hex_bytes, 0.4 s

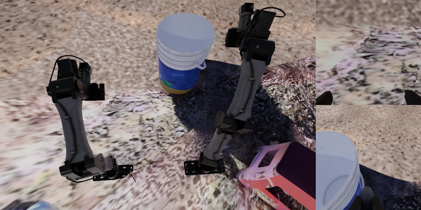R 297 500 612, -5 48 88, 100 5 3, 15. L -290 642 420, -1 87 50, 100 -1 4, 92. Camera 931, -1 87 49, 100 1 0

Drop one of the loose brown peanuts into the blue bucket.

8BF31DA0892895378BE3C800800800800800800000
